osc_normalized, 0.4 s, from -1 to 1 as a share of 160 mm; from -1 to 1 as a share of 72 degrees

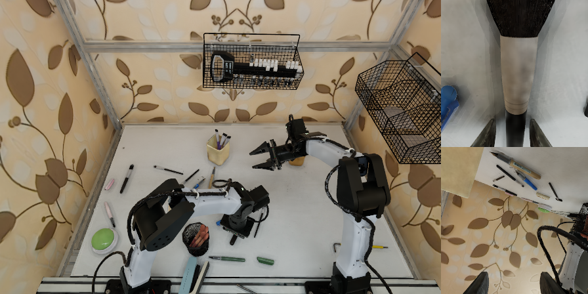R 400 -67 161, -4 94 -34, -93 -16 -33, 49. L 192 -2 13, 2 -1 -100, -44 -90 0, 33. Camera -141 44 857, 66 1 -75, 1 -100 -1

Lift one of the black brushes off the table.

[-0.035, -0.025, 0.014, 0.015, -0.290, 0.051, -0.05, -0.023, 0.016, 0.119, 0.007, 0.021, -0.040, 1.00]
